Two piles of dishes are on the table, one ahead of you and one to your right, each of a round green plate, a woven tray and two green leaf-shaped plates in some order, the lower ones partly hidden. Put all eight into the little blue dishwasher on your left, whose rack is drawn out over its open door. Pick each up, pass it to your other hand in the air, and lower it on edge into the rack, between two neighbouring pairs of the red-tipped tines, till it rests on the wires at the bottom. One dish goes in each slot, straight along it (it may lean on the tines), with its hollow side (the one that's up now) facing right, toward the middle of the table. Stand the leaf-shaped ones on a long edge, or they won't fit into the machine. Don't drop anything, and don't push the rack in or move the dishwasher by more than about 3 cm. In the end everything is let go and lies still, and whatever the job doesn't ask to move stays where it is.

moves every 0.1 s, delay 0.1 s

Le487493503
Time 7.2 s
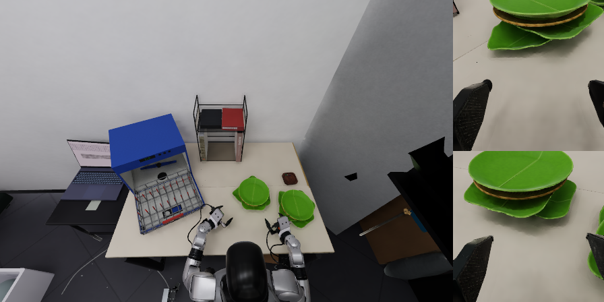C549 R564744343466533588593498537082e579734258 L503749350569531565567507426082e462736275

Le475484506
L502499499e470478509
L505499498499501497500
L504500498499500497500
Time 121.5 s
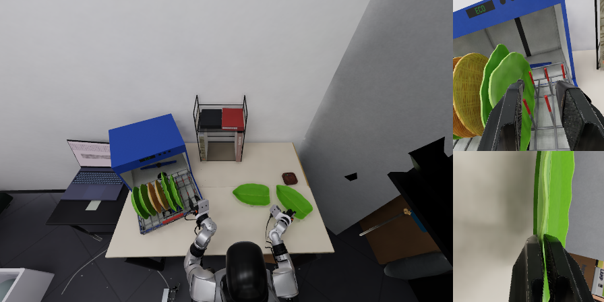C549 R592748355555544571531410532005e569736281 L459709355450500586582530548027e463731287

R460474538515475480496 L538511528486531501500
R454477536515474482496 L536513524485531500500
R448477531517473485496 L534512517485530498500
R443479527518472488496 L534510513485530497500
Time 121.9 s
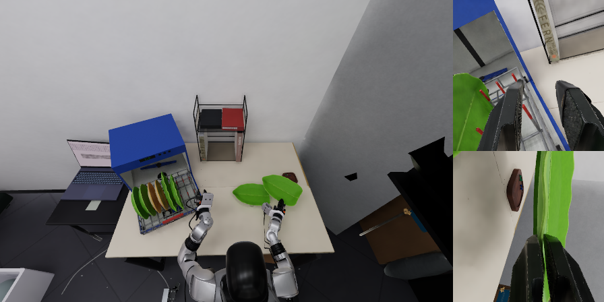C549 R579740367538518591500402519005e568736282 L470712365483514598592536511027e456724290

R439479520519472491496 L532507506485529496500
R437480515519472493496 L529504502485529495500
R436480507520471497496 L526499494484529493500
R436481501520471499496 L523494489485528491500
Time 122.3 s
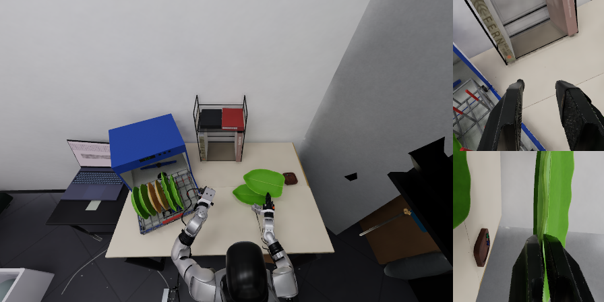C549 R558734373505494600487401495005e568736283 L479713368517530594591532473027e451716292

R438481492520471503496 L521487483486528489500
R440481487520471505496 L519482479487527488500
R449481482518474508496 L515477476489524488500
R456482480516476509496 L513475475490522488500
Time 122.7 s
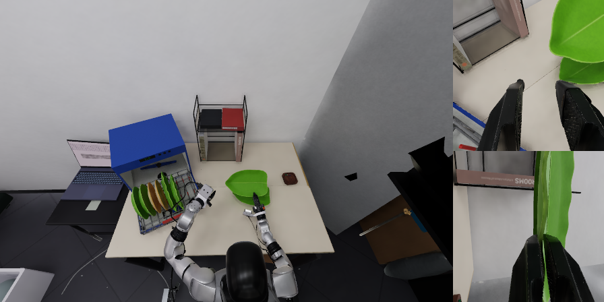C549 R538729369472471592495405469005e567736284 L484708363548540578580516442027e447706292

R466484481513481509496 L509475476492519489500
R473486483511484509496 L506475479494516490500
R482488487508488508496 L505481483496512492500
R488490490506491507496 L505484486497509493500
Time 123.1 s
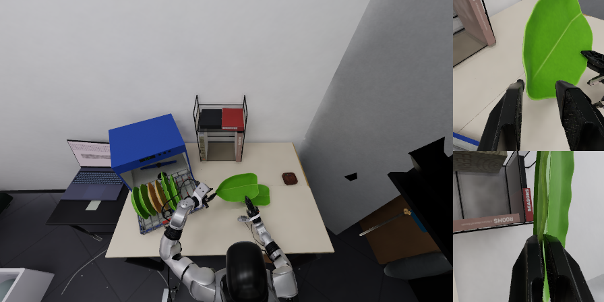C549 R526725362456456578512411457005e566736284 L487700356567540563568503427027e444700291

R494492495504495505496 L504490491498505495500
R498493499502498503496 L503493495499503496500
R499494501501499503496 L502495497500502497500
R500494501 L501495498
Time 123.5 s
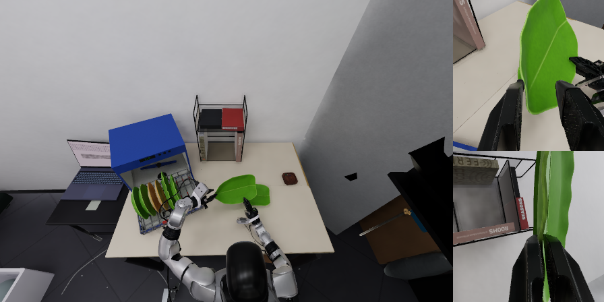C549 R524724360453452575517412455005e566736285 L487698354571539559564500423027e444699291

R500494501 L501495499
R500494501 L501495499
R500494501 L500496499
R500494501 L501496499
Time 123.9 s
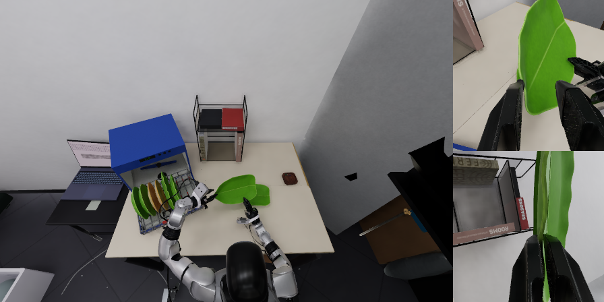C549 R524724360453452574517413455005e566736285 L488698353572538558563500422027e444699291

R500495501 L501495499
R500495501 L500496499
R500495501 L500496499
R500495501 L501496499
R500495501 L501496499
R500495501 L501496499
R500496501 L501496499
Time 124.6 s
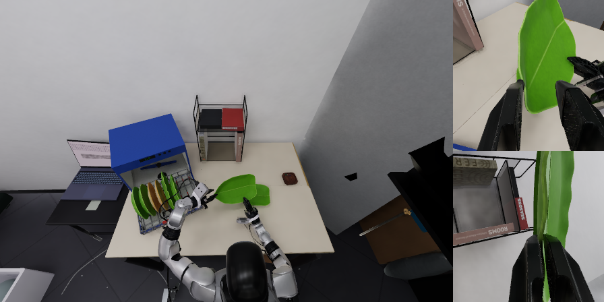C549 R524723360454452574518413455005e566736285 L488698353572538558563500422027e444699291

R501497500 L501496499
L501496499
L501496499
L501496499
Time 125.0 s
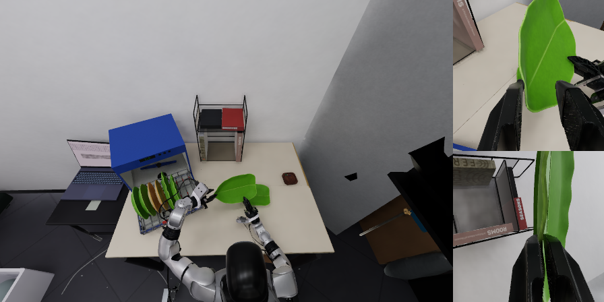C549 R524723360454451574519413454005e565736285 L487698353572538558563499422027e444699291

L501496499
L501496499
L501496499
L501497498
L501499499
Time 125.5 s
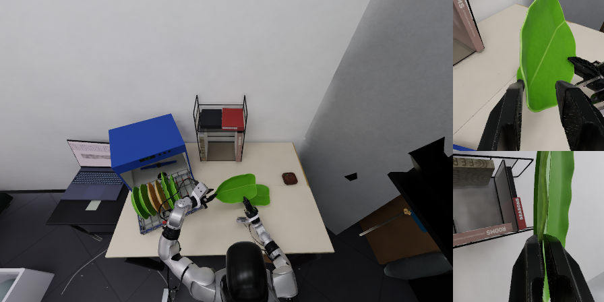C549 R524722360454451574519413454005e565736285 L487697353572537558563499422027e444699291

hold
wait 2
L501501504497500499500
L502501509495499497500
L503505515491499497500
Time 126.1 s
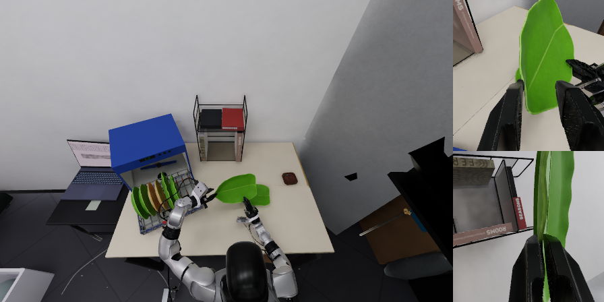C549 R524723360454451574519413454005e565736285 L488696354573536558563497422027e445698292

L504509518489499497500
L508513521490498499500
L512516521491498500500
L514516518494498501500
